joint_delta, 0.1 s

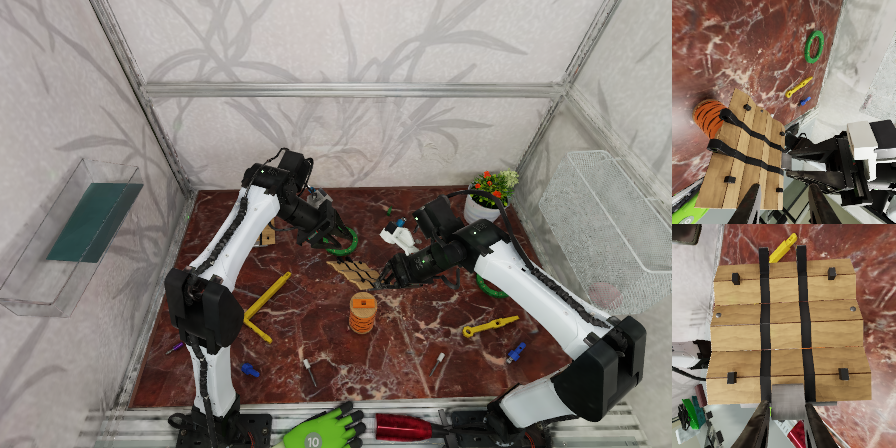R joints 29 87 80 -60 -35 17, 246 -49 219, 0 67 -74, 36 -69 -63, 23. L joints -21 111 117 -80 47 -31, 332 41 266, -10 -75 -65, 10 -66 74, 33. Camera -124 66 885, 63 -1 -78, -1 -100 1

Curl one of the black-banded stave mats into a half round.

R499487502509490504477 L500500500499500500501
